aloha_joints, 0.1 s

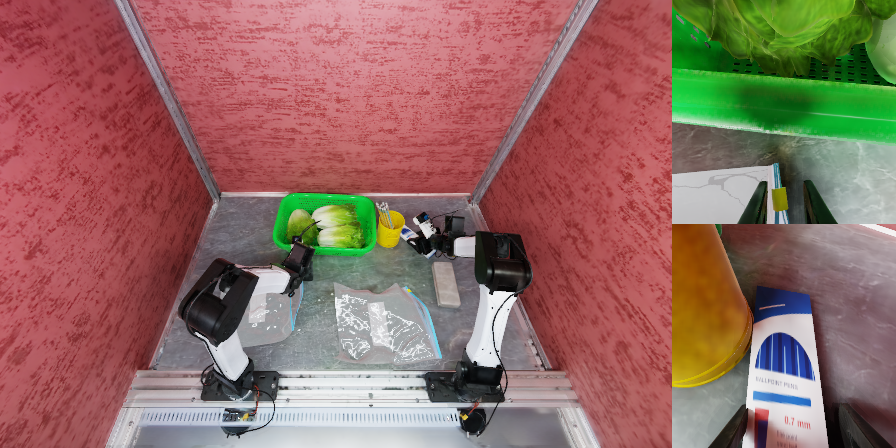R joints -7 127 70 10 -35 -31, 513 -265 13, 61 50 -61, 64 -77 0, 58. L joints -26 101 43 2 -18 -24, 368 175 27, 62 2 -79, 3 -100 0, 25. Camera -120 49 882, 63 0 -78, 0 -100 1
[-0.460, 1.754, 0.758, 0.039, -0.315, -0.412, 0.27, -0.127, 2.216, 1.215, 0.182, -0.620, -0.539, 0.63]

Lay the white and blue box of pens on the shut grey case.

[-0.459, 1.754, 0.756, 0.042, -0.315, -0.412, 0.27, -0.122, 2.220, 1.214, 0.188, -0.625, -0.526, 0.62]
